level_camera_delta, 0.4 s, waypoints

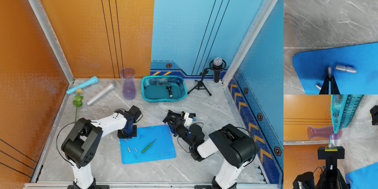R 152 791 478, -60 11 79, 9 99 -6, 16. L -72 884 418, 1 99 13, 100 -1 1, 4. Camera 900, 0 77 64, 100 -1 0

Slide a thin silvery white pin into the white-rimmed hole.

R507500499500535501484 L514449495501524500496
